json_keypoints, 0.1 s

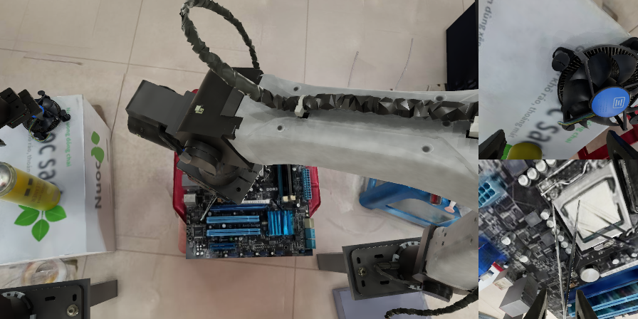R 163 -10 502, -4 1 -100, -61 -79 2, 27. L 372 410 296, -1 0 -100, 57 -82 0, 93. Camera 51 5 1025, 27 -9 -96, -12 -99 6
{"right": {"points": [168.2, -11.1, 622.0, 177.2, 8.7, 501.6, 148.7, -28.4, 502.5]}, "left": {"points": [372.9, 409.8, 416.3, 404.2, 363.0, 296.2, 340.0, 456.2, 296.4]}}

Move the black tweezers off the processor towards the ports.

{"right": {"points": [160.9, -12.7, 614.9, 171.4, 6.7, 494.7, 144.3, -29.8, 495.1]}, "left": {"points": [396.8, 399.8, 423.2, 426.5, 352.7, 302.7, 362.6, 446.1, 303.7]}}
